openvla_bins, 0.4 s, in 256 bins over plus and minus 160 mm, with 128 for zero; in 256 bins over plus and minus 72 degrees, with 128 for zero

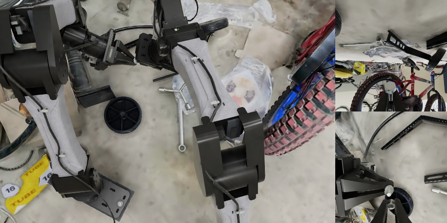R -66 -144 753, -51 -1 86, 85 19 50, 12. L -100 -142 791, 82 28 49, 17 -95 27, 7. Camera 851, 0 -26 -97

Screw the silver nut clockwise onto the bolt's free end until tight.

128 128 128 128 128 128 0 128 128 128 128 128 128 0
